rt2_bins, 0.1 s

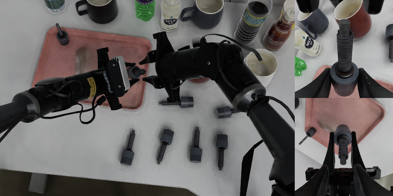R 352 13 209, 19 59 -78, -84 -32 -44, 29. L 375 54 131, 54 -63 -56, -83 -32 -45, 32. Camera 21 -26 950, 34 4 -94, 12 -99 0

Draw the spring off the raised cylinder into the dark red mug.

0 130 132 121 128 128 128 180 128 128 128 128 128 128 209
